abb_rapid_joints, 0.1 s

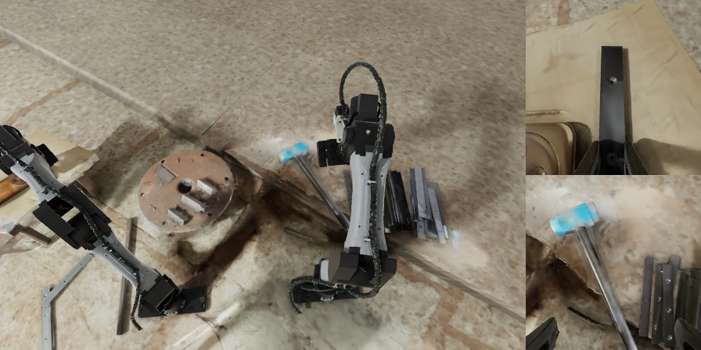R joints -13 77 98 -83 -6 -11, 275 -274 306, 48 0 -88, 0 -100 1, 93. L joints 45 124 119 -42 4 4, 420 634 199, 53 44 -72, 64 -77 0, 21. Camera -182 -45 940, 55 -3 -84, -8 -100 -2
T_ROB_R: MoveAbsJ [-12.6,76.5,98.3,-83.4,-5.9,-11.4], vmax, fine, tool0;
T_ROB_R: g_MoveTo 93.2;
T_ROB_L: MoveAbsJ [45.0,123.8,119.0,-41.5,3.8,3.9], vmax, fine, tool0;
T_ROB_L: g_MoveTo 21.2;

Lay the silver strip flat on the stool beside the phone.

T_ROB_R: MoveAbsJ [-11.1,77.7,95.1,-80.3,-6.2,-12.5], vmax, fine, tool0;
T_ROB_R: g_MoveTo 86.0;
T_ROB_L: MoveAbsJ [44.7,124.7,120.7,-43.7,3.7,3.7], vmax, fine, tool0;
T_ROB_L: g_MoveTo 36.6;
